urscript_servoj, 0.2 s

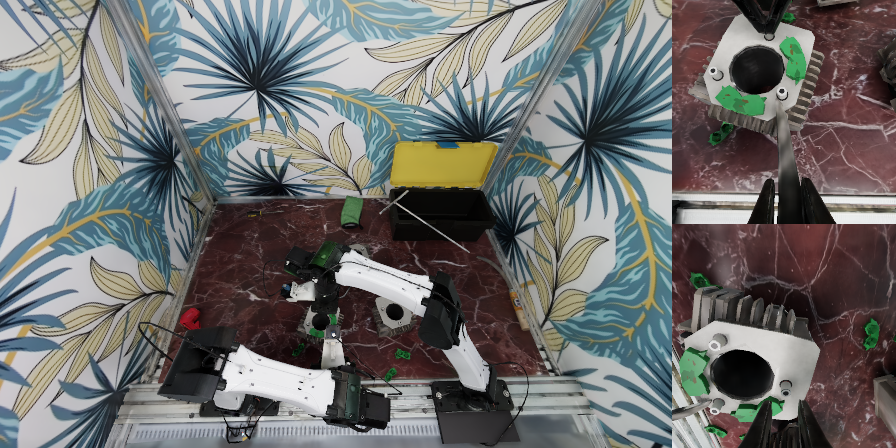R joints 62 128 122 -81 1 -23, 209 84 127, 1 3 -100, 100 -9 1, 19. L joints -99 89 59 -70 -40 -104, 74 68 118, 64 4 -76, 3 -100 -2, 17. Camera -102 69 880, 62 -2 -78, -2 -100 1
servoj([1.0795, 2.2261, 2.1211, -1.4194, 0.0221, -0.3949]) # right
rq_move(203) # right
servoj([-1.7201, 1.5600, 1.0272, -1.2139, -0.6995, -1.8208]) # left
rq_move(208) # left

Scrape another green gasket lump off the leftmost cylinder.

servoj([1.0764, 2.2854, 2.1274, -1.4156, 0.0274, -0.3969]) # right
rq_move(201) # right
servoj([-1.7184, 1.5582, 1.0268, -1.2198, -0.6950, -1.8253]) # left
rq_move(255) # left
